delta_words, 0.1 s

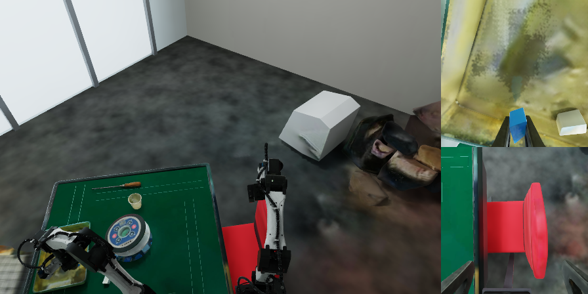R 174 1022 747, -7 88 46, 99 1 13, 94. L -633 1287 563, 1 100 1, -66 0 75, 15. Camera 1328, 0 71 71, 100 0 0

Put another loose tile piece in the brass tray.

R right 0 L down 4 near 5 cw 1 open 17
